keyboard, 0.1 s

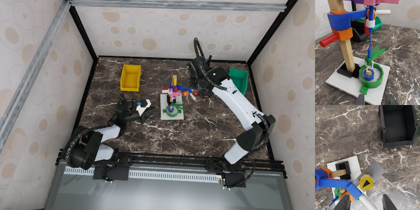R 196 720 495, 6 86 51, 97 7 -23, 39. L -25 835 410, 89 23 39, 41 0 -91, 26. Camera 978, 0 89 47, 100 0 0

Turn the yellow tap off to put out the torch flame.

R> f3 w1
